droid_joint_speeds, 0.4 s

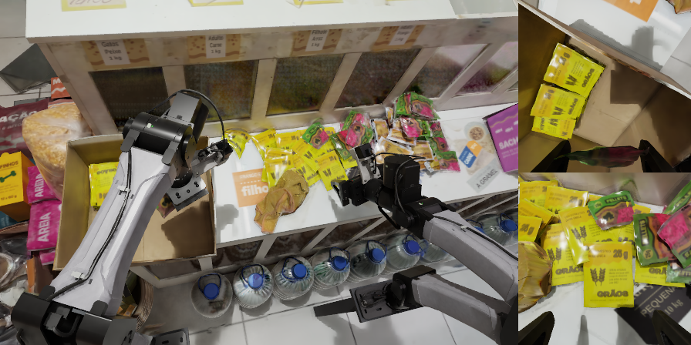R joints 5 64 28 -8 -5 -7, 310 -264 90, 70 15 -69, 23 -97 2, 91. L joints -27 96 99 -83 -4 39, 303 170 211, 18 0 -98, -90 -40 -16, 65. Camera 19 134 815, 42 -19 -89, -21 -97 11

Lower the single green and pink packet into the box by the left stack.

[-0.09, 0.16, 0.09, -0.03, -0.03, -0.06, 0.00, 0.48, -0.37, -0.96, 0.72, -0.36, 1.06, 0.34]
